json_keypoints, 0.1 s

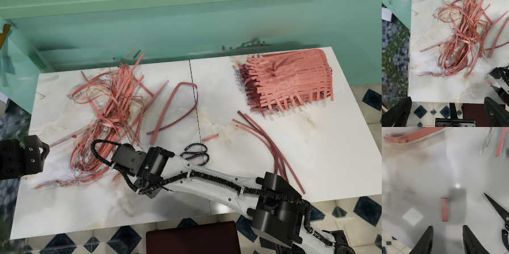R 244 126 50, 12 13 -98, 73 -68 0, 39. L 272 358 315, 48 1 -88, 2 -100 -1, 94. Camera 92 33 763, 40 -5 -92, -11 -99 0
{"right": {"points": [229.4, 110.3, 168.0, 222.0, 146.1, 49.9, 265.2, 105.9, 49.8]}, "left": {"points": [214.0, 355.9, 420.3, 273.0, 300.5, 314.9, 271.2, 414.5, 315.6]}}

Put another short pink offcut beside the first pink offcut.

{"right": {"points": [232.5, 113.5, 162.0, 226.1, 148.3, 43.5, 269.6, 107.4, 44.2]}, "left": {"points": [214.0, 355.9, 420.4, 272.9, 300.5, 315.0, 271.1, 414.5, 315.7]}}
